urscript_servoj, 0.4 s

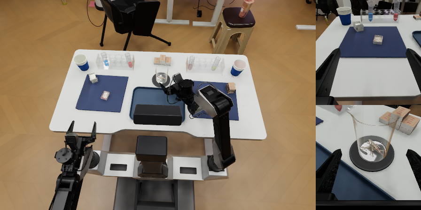R joints 31 123 -39 -66 3 -1, 421 -69 78, 80 54 -25, 56 -83 0, 94. L joints 0 1 3 -3 0 2, 128 328 123, 100 -1 3, -1 -100 -3, 94. Camera -177 -21 909, 47 1 -88, 2 -100 1
servoj([0.5395, 2.1493, -0.6869, -1.1595, 0.0519, -0.0222]) # right
rq_move(0) # right
servoj([-0.0041, 0.0147, 0.0519, -0.0490, 0.0082, 0.0274]) # left
rq_move(0) # left

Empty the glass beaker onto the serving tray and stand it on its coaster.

servoj([0.5401, 2.2681, -0.8559, -1.1048, 0.0535, -0.0183]) # right
